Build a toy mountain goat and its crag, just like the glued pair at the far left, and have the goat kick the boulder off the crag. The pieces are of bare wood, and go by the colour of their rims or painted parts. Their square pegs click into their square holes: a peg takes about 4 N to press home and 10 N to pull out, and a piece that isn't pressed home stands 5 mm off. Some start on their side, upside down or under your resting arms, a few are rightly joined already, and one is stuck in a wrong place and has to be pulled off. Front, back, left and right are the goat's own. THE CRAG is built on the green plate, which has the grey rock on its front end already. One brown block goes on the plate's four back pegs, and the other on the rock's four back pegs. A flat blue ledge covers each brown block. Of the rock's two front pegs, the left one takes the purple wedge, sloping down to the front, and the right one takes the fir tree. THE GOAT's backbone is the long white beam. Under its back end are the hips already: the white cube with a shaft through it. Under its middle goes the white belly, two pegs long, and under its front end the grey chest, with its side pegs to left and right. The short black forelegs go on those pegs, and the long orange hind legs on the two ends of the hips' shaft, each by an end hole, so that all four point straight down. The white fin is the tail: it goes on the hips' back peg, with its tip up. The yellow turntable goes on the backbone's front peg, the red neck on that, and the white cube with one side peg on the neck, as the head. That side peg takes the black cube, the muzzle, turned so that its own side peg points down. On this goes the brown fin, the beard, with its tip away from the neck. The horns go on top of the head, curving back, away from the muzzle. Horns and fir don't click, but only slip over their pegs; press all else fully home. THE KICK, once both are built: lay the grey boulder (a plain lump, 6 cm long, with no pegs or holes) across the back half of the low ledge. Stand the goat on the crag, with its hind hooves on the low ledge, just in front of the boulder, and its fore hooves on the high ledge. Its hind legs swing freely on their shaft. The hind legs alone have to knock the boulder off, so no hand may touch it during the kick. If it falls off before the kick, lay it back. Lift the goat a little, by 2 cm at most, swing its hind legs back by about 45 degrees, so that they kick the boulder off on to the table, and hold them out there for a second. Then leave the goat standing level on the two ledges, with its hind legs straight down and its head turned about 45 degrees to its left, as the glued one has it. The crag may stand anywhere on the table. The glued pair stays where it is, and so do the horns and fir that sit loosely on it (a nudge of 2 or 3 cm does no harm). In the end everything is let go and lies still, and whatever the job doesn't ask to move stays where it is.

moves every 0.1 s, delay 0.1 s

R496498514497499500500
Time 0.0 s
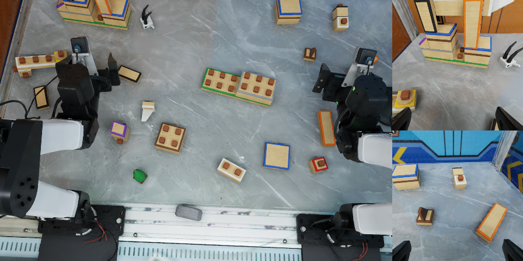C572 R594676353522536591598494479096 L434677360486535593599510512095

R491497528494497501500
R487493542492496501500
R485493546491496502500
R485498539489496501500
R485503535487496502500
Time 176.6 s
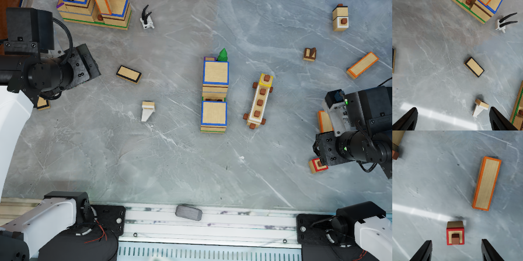C572 R577676300498596529598495522052 L436655336501587550592479535081

R506513478497498503500
R503510483497498502500
R501510487497498502500
R500510490498499502500
R500510491498500503500
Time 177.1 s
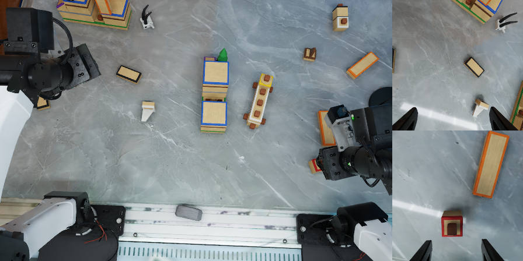C572 R579680294498596527597496523052 L436655336501587550592479535081

R499509493499500503500
R498508496500500503500
R498507497501499503500
R498506498501500503500
R498503499501500503500
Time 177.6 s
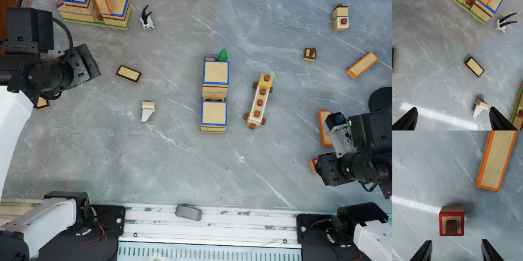C572 R580684292498597525597496524052 L436655336501587550592479535081

R497500500501500503500
R497499500501500503500
R497499500501500503500
R497499500501500503500
R498500500
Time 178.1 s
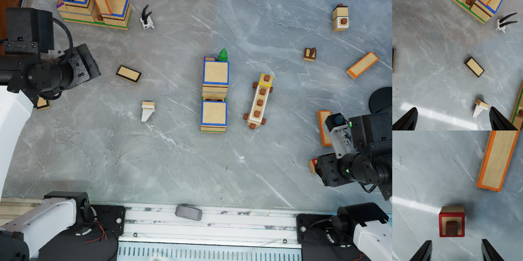C572 R579684292496596526597497524052 L436655336501587550592479535081

hold
hold
hold
hold
hold
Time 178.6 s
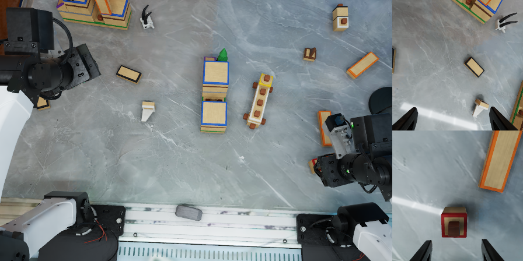C572 R579684292495596526597499524052 L436655336501587550592479535081

R498509502
R497515503500502499500
R496516503
R497515506
R499512508
R500511508
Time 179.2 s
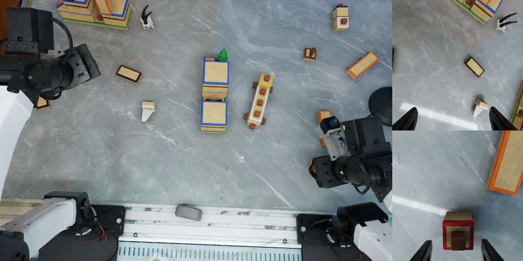C572 R578690292494597525597500523052 L436655336501587550592479535081

R500508507
R500507507
R500507506
R501508505
R501509504
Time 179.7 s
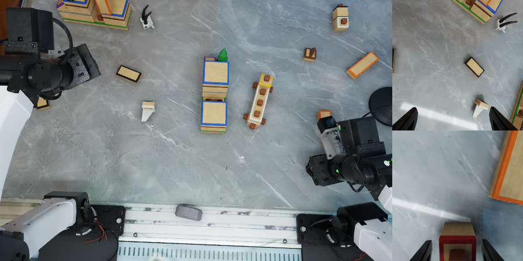C572 R577694294494596526597500523052 L436655336501587550592479535081

R501506504
R501503503
R501501503
R501501502
hold
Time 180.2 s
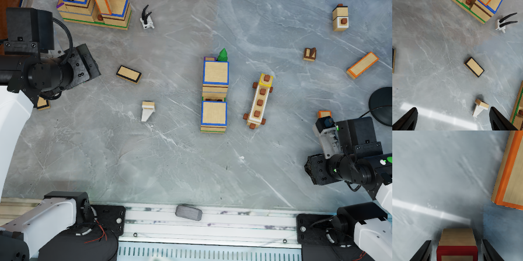C572 R577695295494596527597500523052 L436655336501587550592479535081

R502501500
R502501499
hold
hold
hold
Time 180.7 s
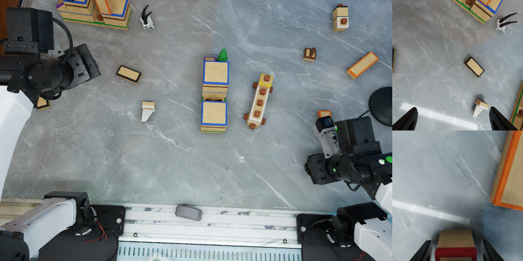C572 R577695295495596527598498522052 L436655336501587550592479535081

hold
R500500499499500500460
R500500499499500500460
R500500499499500500467
R500500500500500500468
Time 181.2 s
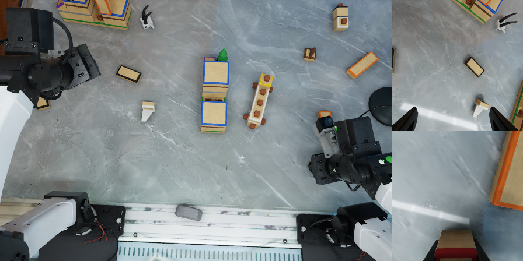C572 R578695295496596527598498522032 L436655336501587550592479535081

R500500500500499500468
R500500500500500500468
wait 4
R500491500
R500483500
R498469506500502500490
R496458513501503500490
R490451528501507501490
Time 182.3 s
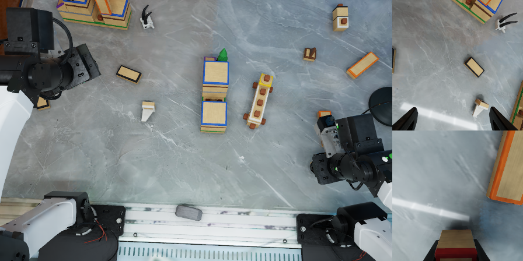C572 R577689296496596526598498521032 L436655336501587550592479535081

R486452537499511500490
R482458544498515500490
R479461548499517500490
R480468544501517500490
R481472541502516500490
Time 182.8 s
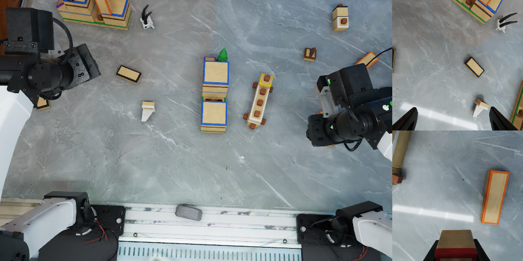C572 R569673314499597524600499508032 L436655336501587550592479535081

R483478537502515500490
R482482536501514500490
R480484537502514500490
R479485537502513500490
R477488536503513500490
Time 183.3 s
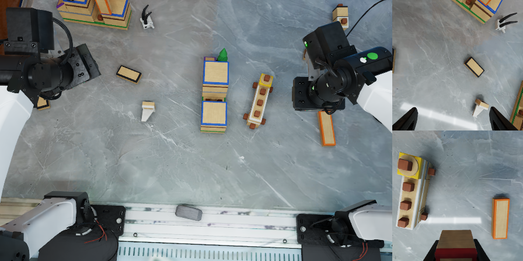C572 R561668329503597524600499494032 L436655336501587550592479535081

R476490536503513500490
R475492536503513500490
R485493525502510499490
R487497522502510499490
R489499518502509499490
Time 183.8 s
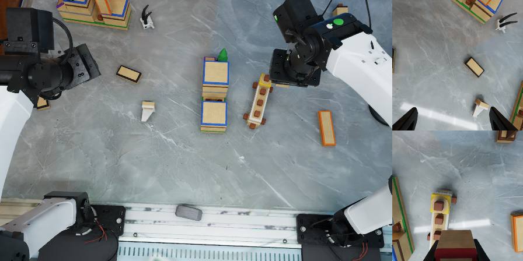C572 R552667341505597524598499482032 L436655336501587550592479535081

R486500521503508499490
R486501519503507499490
R491498515503506500490
R495500512503505500490
R498501509503504500490
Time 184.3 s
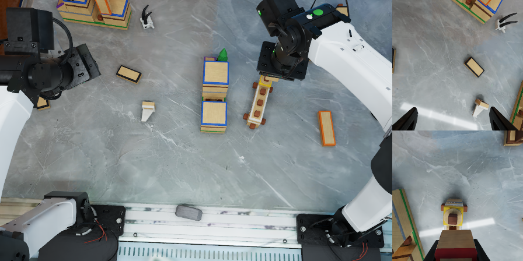C572 R547669346507597524597499475032 L436655336501587550592479535081

R498504509503503499490
R498506509503502499490
R498507508503501499490
R499509507
R500509505
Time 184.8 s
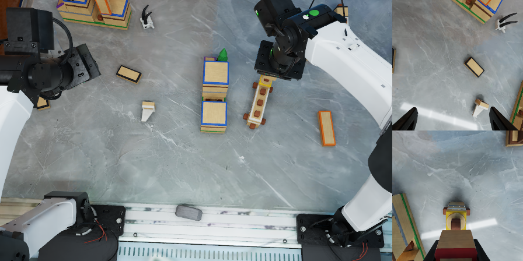C572 R546671347507597525596500474032 L436655336501587550592479535081

R500507504
R500504505
R500502505
R501502504
R501502503
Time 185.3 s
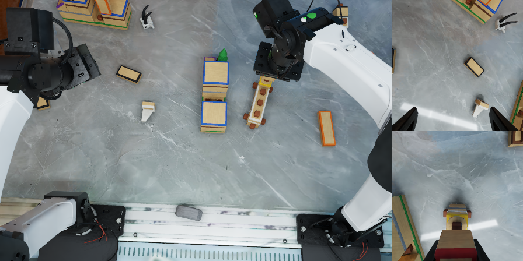C572 R546672348508596526596499474032 L436655336501587550592479535081

R501501502
hold
hold
hold
hold
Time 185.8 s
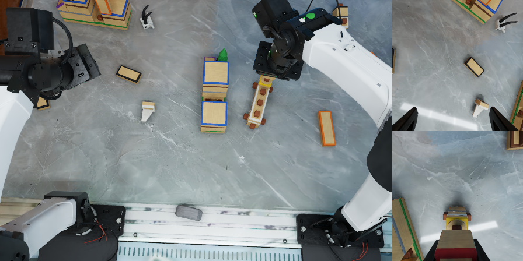C572 R547673348508596526596499473032 L436655336501587550592479535081

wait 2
R499503499499502500490
R499506499499504500490
R499506500499505500490
R500507500499504500490
R500507501
R500504501
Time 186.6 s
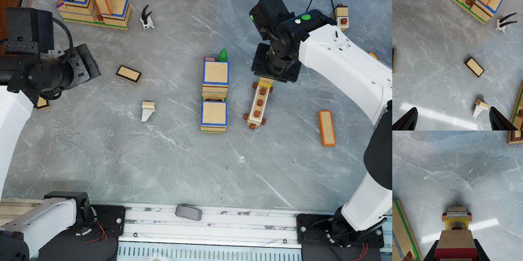C572 R546675348510596524595498469032 L436655336501587550592479535081

R500502501
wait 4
R501499500
R503499501
R503500501
R502500500
R501502500
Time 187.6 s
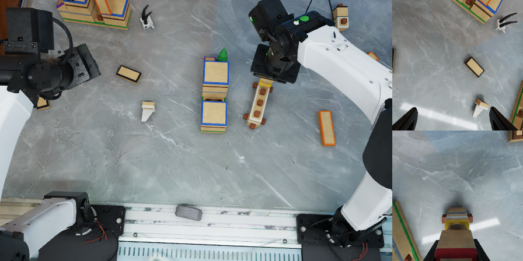C572 R546676348510596524595498469032 L436655336501587550592479535081

R501503500
R501503500
R501503499
R501502499
hold
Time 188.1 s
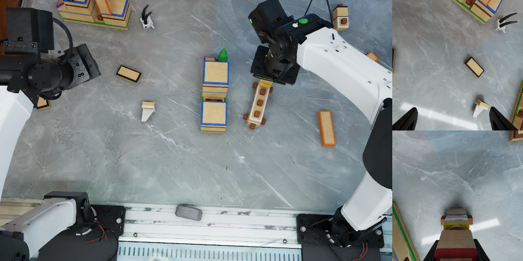C572 R546678348510596525595498469032 L436655336501587550592479535081

hold
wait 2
R501510494497500500490
R502520489494500499490
R504526484491500498490
R506529479488500497490
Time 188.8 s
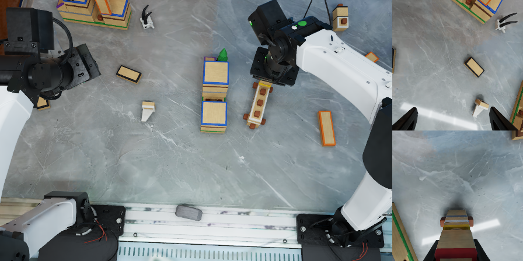C572 R546679348510596525595499469032 L436655336501587550592479535081

R506526480488500497490
R506526480488500497490
R503517488493500498490
R500508496497500500490
R500501499499501500490
R500495501500501501490
R500496500
R500497500
R499498500
R499498499
R499497499
R499497500
R499497500
R499497500
R499497499
R498497500
R498497500
R498497501
R498498501
R498498502
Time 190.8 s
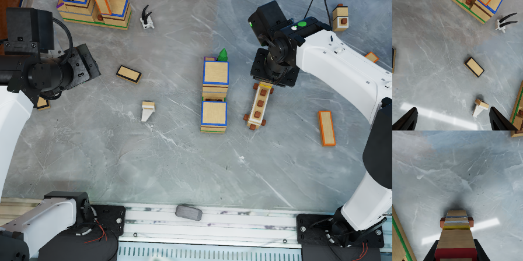C572 R547679347510597524595498468032 L436655336501587550592479535081

R498498502
R498498502
R499499502
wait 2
R500501500
R501502498499500499490
R501502498499500499518
R501502499499500500518
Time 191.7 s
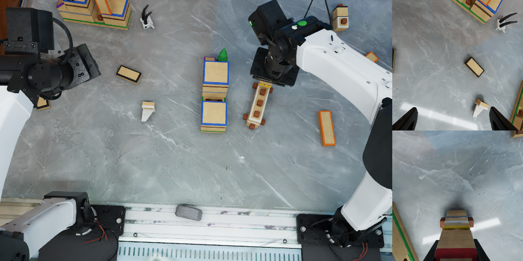C572 R546679348510597524595499468033 L436655336501587550592479535081

R502502499499500500516
R502503498
R501503498
R502503498
R500495496
R499487493
R498475491
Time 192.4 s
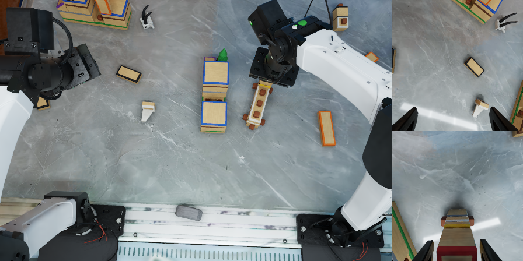C572 R546678347509597524595499468049 L436655336501587550592479535081

R498466490
R504456494
R510449497500499499500
R520466507500498499500
R528488515499497499500
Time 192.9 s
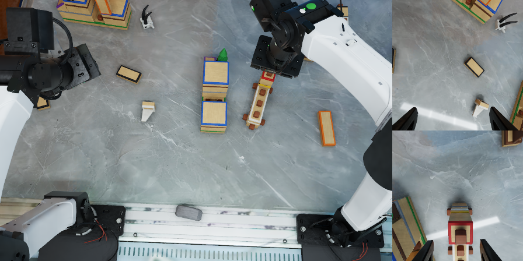C572 R545664349508596526595501469049 L436655336501587550592479535081

R536509520497497498500
R526512515497496498500
R521517518498495499500
R519519522499494500500
R525521528500494500500
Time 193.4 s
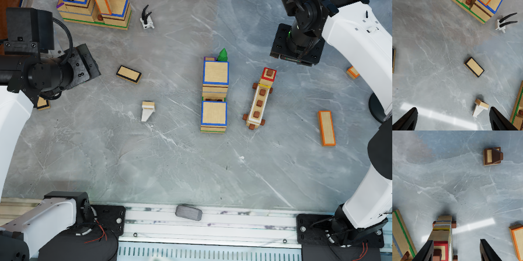C572 R557667355509597523595499470049 L436655336501587550592479535081

R522517523500496500500
R522517523501495500500
R522515524502494501500
R529518528503494501500
R524516522502495500500
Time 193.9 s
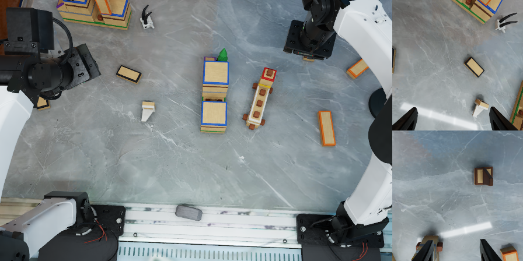C572 R568674363508597523596499472049 L436655336501587550592479535081

R522516520502495500500
R517515517502495500500
R517515516502495500500
R519515515501496500500
R515513512501497500500
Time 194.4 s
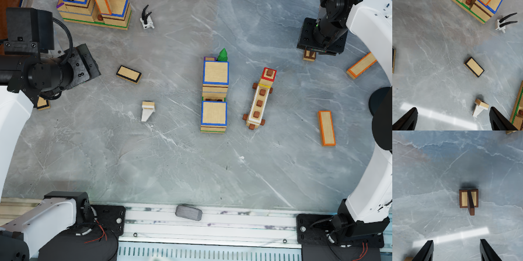C572 R577678369508597525597499475049 L436655336501587550592479535081

R510513509501497500500
R506512508
R505513507
R506515505
R506517504
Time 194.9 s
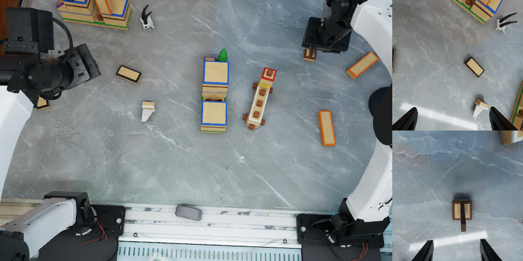C572 R579681371507596527597499477049 L436655336501587550592479535081

R506518503
R506517502
R505515500
R504512499
R503512498
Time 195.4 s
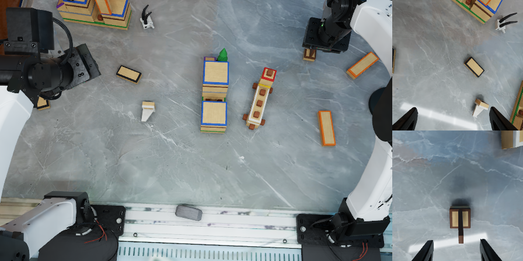C572 R580683373507596527597499477049 L436655336501587550592479535081

R503511498
R503512497
R503510497
R502507498
hold
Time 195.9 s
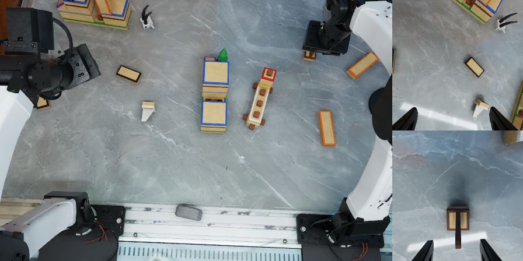C572 R581686372507597525597499478049 L436655336501587550592479535081

hold
hold
hold
hold
R501508502
R502515504500501499500
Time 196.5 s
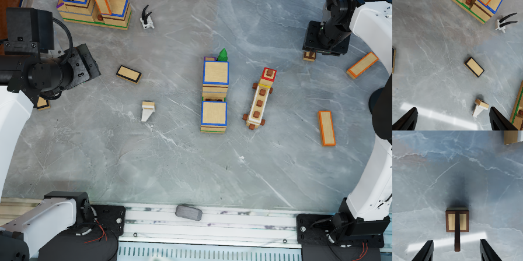C572 R581686372507596526598499478049 L436655336501587550592479535081

R502516504
R502517504
R502512505
R502510506
R502508505
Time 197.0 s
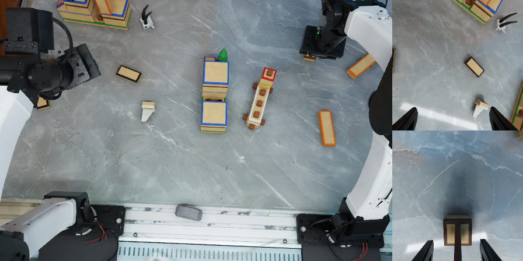C572 R581692374507597525598499478049 L436655336501587550592479535081

R502508504
R502508504
R502509504
R502510503
R502507502
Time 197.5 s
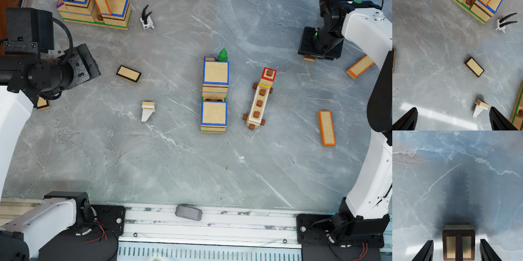C572 R581695375507596525597499478049 L436655336501587550592479535081

R502504501
R502501502
R502500501
R502500501
R502500501
R502500501
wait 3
R501500501501500500460
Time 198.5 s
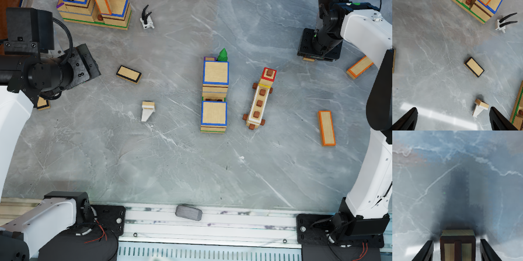C572 R582696375507596525597499478049 L436655336501587550592479535081

R501499501501500500460
R501500499500500499469
R501500499500500500469
R500500498500500500469
hold
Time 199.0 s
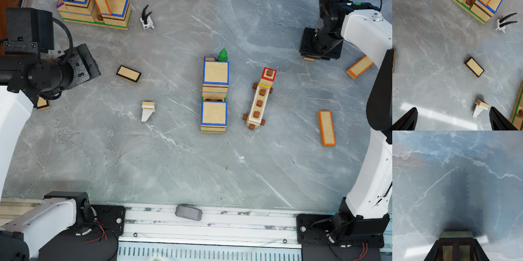C572 R582696375508596526597498477032 L436655336501587550592479535081

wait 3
R500491499
R500482500
R498465500
R497449500
R480436501503496500490
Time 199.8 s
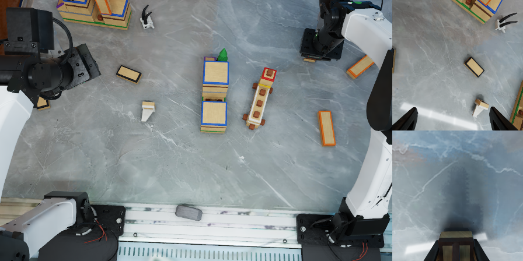C572 R582693374508597523597498477032 L436655336501587550592479535081

R464430497503492500490
R455438491503490500490
R448450488502489501490
R452461484500490501490
R469470489500494501490
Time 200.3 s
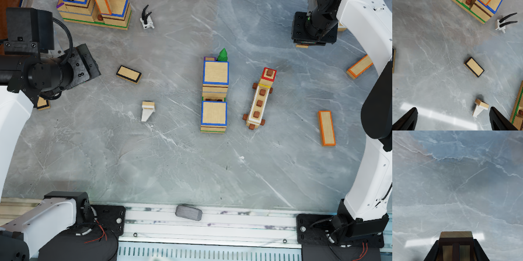C572 R567678373505597525599497489032 L436655336501587550592479535081

R470469490502495501490
R468468488502494501490
R460465486503493502490
R465465490504494502490
R465463488504493502490
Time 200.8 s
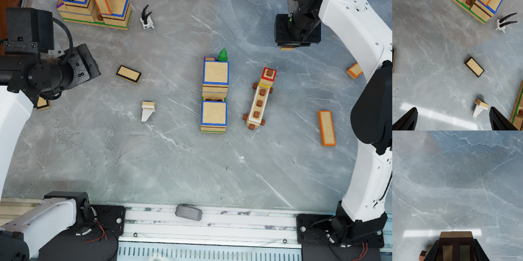C572 R555674369503597523600497499032 L436655336501587550592479535081

R467462485504493502490
R463460482504493502490
R471464486504495502490
R468463483504494502490
R469463480504493502490
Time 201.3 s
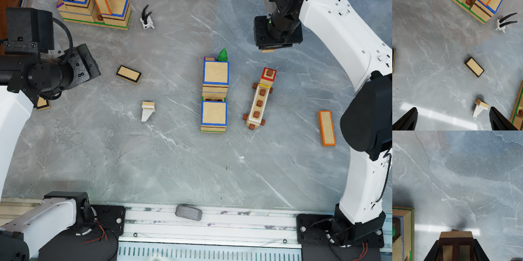C572 R542669364501597523600497508032 L436655336501587550592479535081

R466461476504492502490
R475463482505494503490
R472463480505494503490
R472465477504493503490
R467464473503492503490
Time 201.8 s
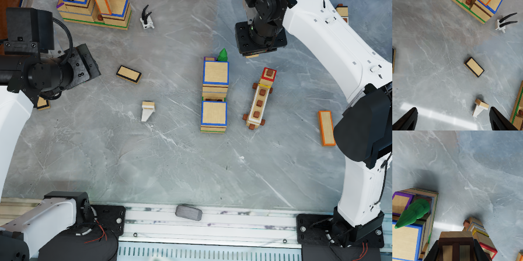C572 R532664357499597523598497518032 L436655336501587550592479535081

R474467479504494503490
R472473476504493503490
R472479473503493503490
R469483469503492502490
R477485476503494502490
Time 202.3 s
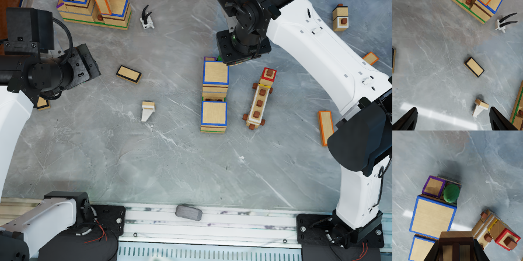C572 R520660348495597523596498528032 L436655336501587550592479535081

R476491475503494502490
R475494475503494503490
R471497472504493503490
R476493480504494504490
R474492478504493505490
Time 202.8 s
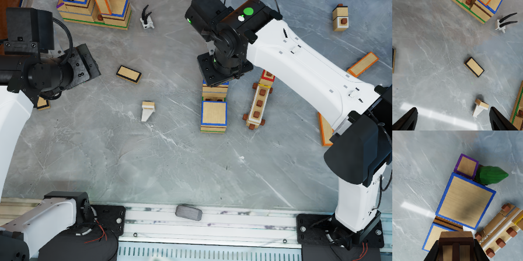C572 R511666337495598521592496539032 L436655336501587550592479535081

R474493476505493505490
R472496471504492505490
R477492477504494505490
R476493475504493506490
R477494473504493506490
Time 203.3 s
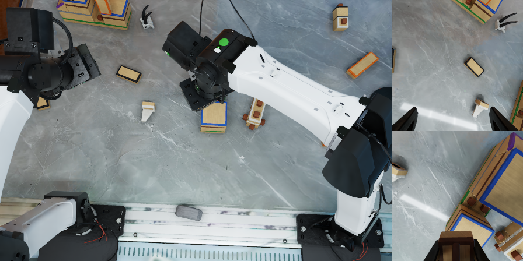C572 R503670327493598520587496549032 L436655336501587550592479535081

R476497468504492506490
R478493476504494506490
R478494474503494506490
R479494472503494506490
R480498466503492505490
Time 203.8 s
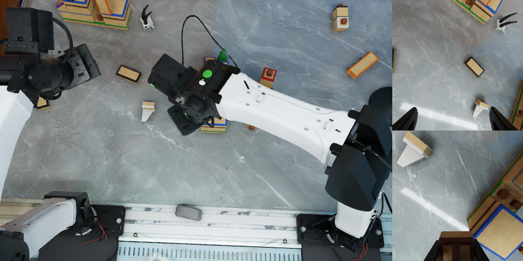C572 R497676316490598520582497556032 L436655336501587550592479535081

R483494474503494505490
R483497473503494506490
R484501475503494506490
R485507470503494506490
R485501479503495506490
